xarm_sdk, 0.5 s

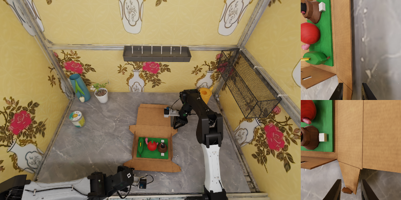R 404 -191 63, -29 39 -87, 94 -6 -33, 27. L 138 63 53, 50 -41 -76, -80 10 -59, 24. Camera -68 -16 845, 66 -2 -75, -2 -100 1
right.set_servo_cartesian([404.4, -190.9, 62.6, -159.1, -20.6, 78.6])
right.set_gripper_position(261)
left.set_servo_cartesian([137.5, 62.5, 53.0, -142.5, -16.1, -109.1])
left.set_gripper_position(233)

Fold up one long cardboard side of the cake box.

right.set_servo_cartesian([404.2, -190.9, 62.9, -159.0, -20.6, 78.6])
right.set_gripper_position(266)
left.set_servo_cartesian([141.6, 62.4, 56.2, -139.8, -17.1, -108.1])
left.set_gripper_position(244)
